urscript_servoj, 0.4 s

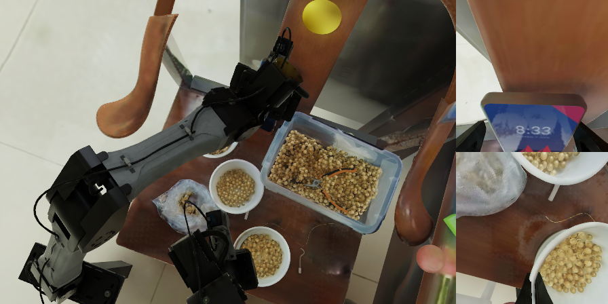R joints 52 65 36 -54 18 18, 153 -100 59, 32 -10 -94, 49 -83 25, 5. L joints -32 125 102 -26 -18 -20, 513 -48 110, 69 -6 -73, -9 -100 0, 92. Camera 165 -81 871, 23 8 -97, 34 -94 0
servoj([0.9071, 1.1308, 0.6368, -0.9498, 0.3143, 0.3223]) # right
rq_move(241) # right
servoj([-0.5601, 2.1887, 1.7737, -0.4527, -0.3176, -0.3491]) # left
rq_move(0) # left

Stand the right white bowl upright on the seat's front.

servoj([0.9211, 1.1596, 0.5872, -0.8898, 0.3314, 0.3373]) # right
rq_move(255) # right
servoj([-0.5623, 2.1973, 1.8049, -0.4582, -0.3076, -0.3405]) # left
